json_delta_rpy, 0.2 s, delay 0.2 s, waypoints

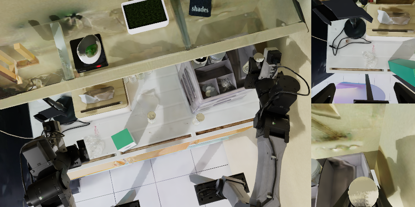R 398 -378 283, 92 -17 -35, -18 -98 1, 31. L 271 268 260, 45 2 -89, 3 -100 0, 92. Camera 161 15 1096, 21 -5 -98, -24 -97 0

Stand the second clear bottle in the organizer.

{"right": {"position": {"x": 4.0, "y": -2.0, "z": -2.6}, "rotation": {"roll": 0.5, "pitch": -0.2, "yaw": -1.0}, "grip": 0.22}, "left": {"position": {"x": 0.0, "y": -0.1, "z": 0.0}}}
